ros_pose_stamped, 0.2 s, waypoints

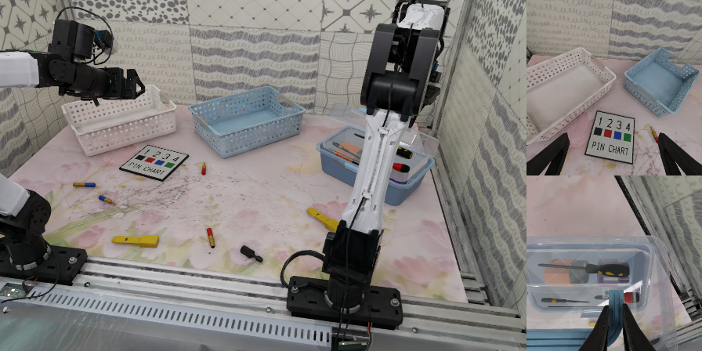R 396 -432 181, 8 -7 -99, -56 -83 1, 15. L 359 236 229, 84 -14 -53, -8 -99 14, 94. Camera -486 -237 638, 80 13 -59, 16 -99 0
right_pose: {position: {x: 0.3961, y: -0.4316, z: 0.1811}, orientation: {x: 0.955, y: -0.293, z: 0.049, w: 0.021}}
right_gripper: {position: 0.0155}
left_pose: {position: {x: 0.3591, y: 0.2359, z: 0.2294}, orientation: {x: 0.875, y: -0.001, z: 0.477, w: 0.078}}
left_gripper: {position: 0.0936}

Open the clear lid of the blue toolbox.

right_pose: {position: {x: 0.3989, y: -0.4320, z: 0.1813}, orientation: {x: 0.955, y: -0.290, z: 0.057, w: 0.024}}
right_gripper: {position: 0.0000}
left_pose: {position: {x: 0.3591, y: 0.2360, z: 0.2296}, orientation: {x: 0.875, y: -0.001, z: 0.477, w: 0.078}}
